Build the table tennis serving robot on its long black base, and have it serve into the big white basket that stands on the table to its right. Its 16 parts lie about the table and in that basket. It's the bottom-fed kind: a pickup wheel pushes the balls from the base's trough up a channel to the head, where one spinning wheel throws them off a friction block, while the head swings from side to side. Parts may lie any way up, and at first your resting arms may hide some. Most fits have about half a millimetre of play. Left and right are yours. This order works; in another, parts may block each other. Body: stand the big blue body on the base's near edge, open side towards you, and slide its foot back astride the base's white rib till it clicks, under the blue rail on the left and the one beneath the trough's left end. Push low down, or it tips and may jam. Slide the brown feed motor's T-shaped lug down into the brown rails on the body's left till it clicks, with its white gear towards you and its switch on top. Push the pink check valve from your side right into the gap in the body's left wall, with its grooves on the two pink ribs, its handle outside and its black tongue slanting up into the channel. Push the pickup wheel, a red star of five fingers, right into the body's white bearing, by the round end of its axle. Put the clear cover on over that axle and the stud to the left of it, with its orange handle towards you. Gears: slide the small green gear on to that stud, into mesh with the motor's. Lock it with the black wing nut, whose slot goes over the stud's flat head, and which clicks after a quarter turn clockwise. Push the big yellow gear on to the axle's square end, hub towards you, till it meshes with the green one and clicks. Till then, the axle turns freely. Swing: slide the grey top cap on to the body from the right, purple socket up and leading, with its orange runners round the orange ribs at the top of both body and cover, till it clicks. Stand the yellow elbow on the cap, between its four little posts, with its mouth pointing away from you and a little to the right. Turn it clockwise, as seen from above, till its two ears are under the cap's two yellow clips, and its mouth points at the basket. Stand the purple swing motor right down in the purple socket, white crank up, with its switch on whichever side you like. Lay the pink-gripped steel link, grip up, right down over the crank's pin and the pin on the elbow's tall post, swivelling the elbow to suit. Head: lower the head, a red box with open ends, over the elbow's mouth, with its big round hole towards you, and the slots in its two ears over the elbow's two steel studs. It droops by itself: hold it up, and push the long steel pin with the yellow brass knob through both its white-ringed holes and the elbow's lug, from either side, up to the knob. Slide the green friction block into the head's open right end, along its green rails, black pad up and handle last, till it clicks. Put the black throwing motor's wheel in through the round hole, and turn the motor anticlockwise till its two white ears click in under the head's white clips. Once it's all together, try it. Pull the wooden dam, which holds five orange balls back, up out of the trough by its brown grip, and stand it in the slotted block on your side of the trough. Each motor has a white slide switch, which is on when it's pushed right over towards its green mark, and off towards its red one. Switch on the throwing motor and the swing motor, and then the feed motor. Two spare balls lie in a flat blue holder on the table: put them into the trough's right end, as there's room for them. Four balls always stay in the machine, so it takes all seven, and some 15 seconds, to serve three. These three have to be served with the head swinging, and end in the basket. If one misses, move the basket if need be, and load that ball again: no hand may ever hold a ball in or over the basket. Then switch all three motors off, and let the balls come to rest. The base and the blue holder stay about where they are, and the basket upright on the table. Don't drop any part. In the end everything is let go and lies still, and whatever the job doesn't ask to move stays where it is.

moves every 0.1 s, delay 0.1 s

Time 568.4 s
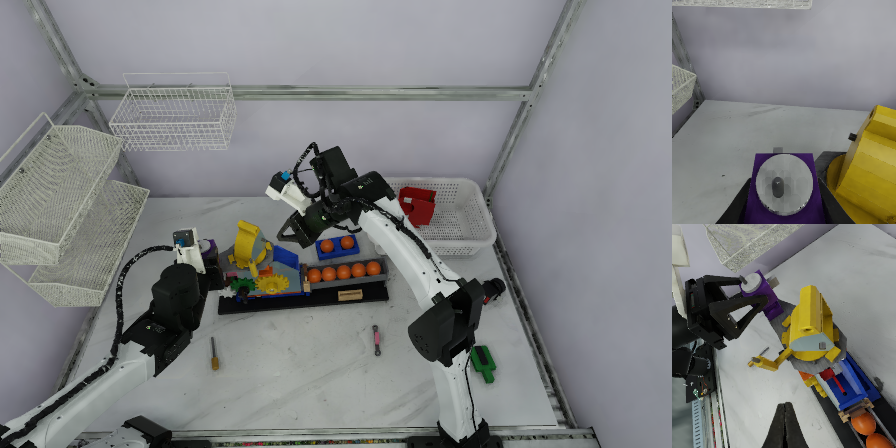C550 R466653369421561502530536588000 L428666371490527596599497511040

L501517500496501502490
L501517500496501502490
L501517500496501502490
L501517500496501502490
L501517500496501502490
L501517500496501502490
L501517500496501502490
L501517500496501502490
L501517500496501502490
L501517500496501502490
L501517500496501502490
L501515499496501502490
L500513498496501501490
L500513498496501501490
L500514498496501502490
L501516499495501502490
L501516499495501502490
L501516499495501502490
L501516499495501502490
L501516499495501502490
L501516499495501502490
L501516499495501502490
L501516499495501502490
L501516499495501502490
L501516499495501502490
L501516499495501502490
L501516499495501502490
L501516499495501502490
L501516499495501502490
L501516499495501502490
L501516499495501502490
L501513499496501501490
L501511499498500501490
L500508500499500500490
L500505500500500500490
L500505500
L500505500
L500505500500500500514
L500505500500500500506
L500505500500500500505
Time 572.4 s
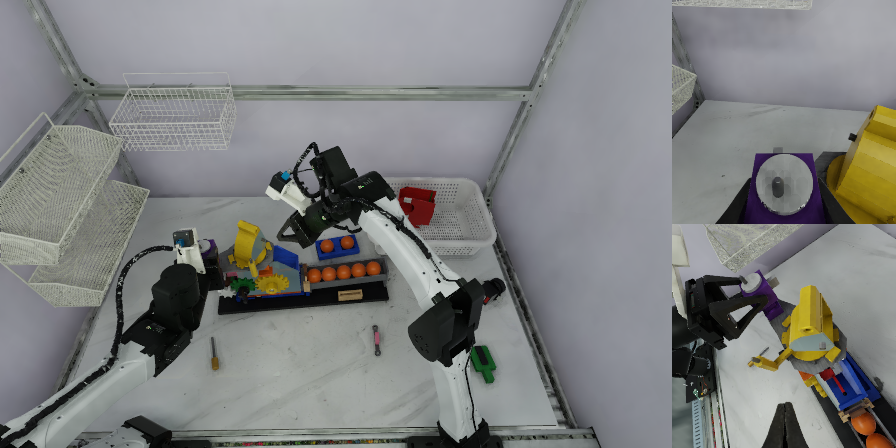C550 R466653369421561502530536588000 L428667371491527596599497510049

L499503498
L498501497
L498501497
L498502497
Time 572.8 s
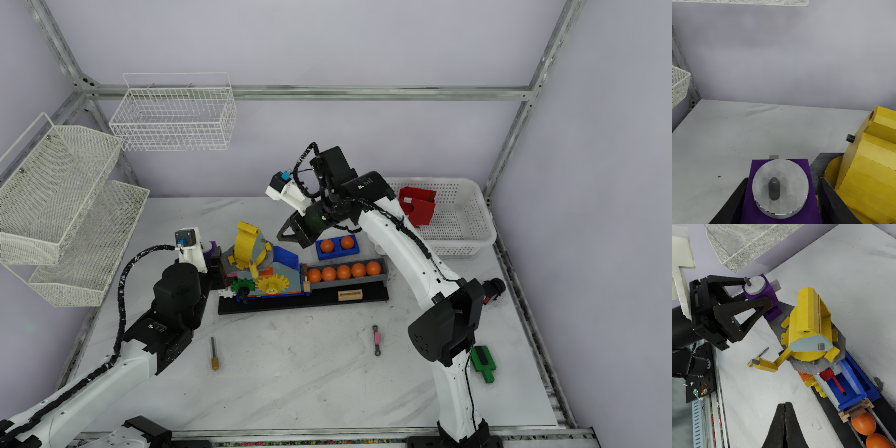C550 R466653369421561502530536588000 L428667372491527596599496510046

L498503497
L498502497
L498502496
L498503497
L498503497
L498502497
L498503496
L498502497
L498502497
L498502496
L498502496
L498503496
L498502497
L498503497
L498502496
L498502496
L498503497
L498503497
L498504496500499501512
L498505496500499501512
L497507496500499501512
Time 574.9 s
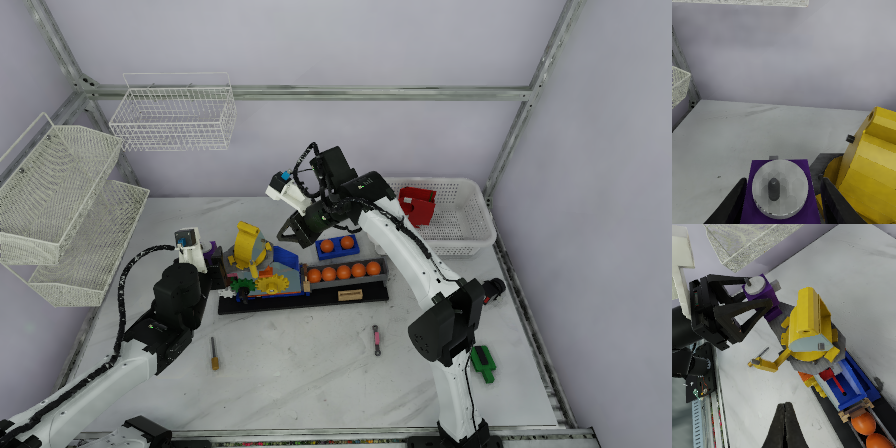C550 R466653369421561502530536588000 L428667372491527596599496510057

L497507496500499501505
L497506497
L498504497
L498503497
